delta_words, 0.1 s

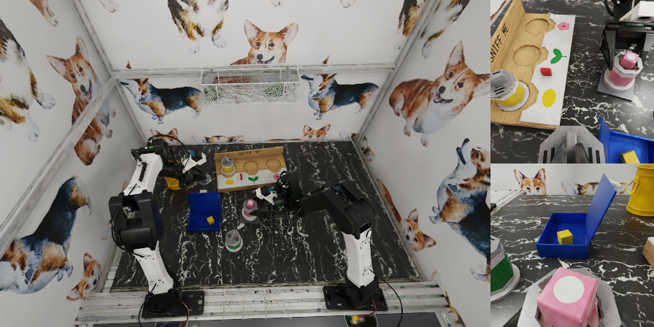R 13 812 443, -97 21 -11, -12 -1 99, 54. L -173 692 512, 78 59 20, 24 1 -97, 8. Camera 878, -1 77 64, 100 1 0

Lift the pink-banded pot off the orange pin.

R left 2 up 24 away 2 tipnear 1 tipright 1 close 12 L right 0 close 8
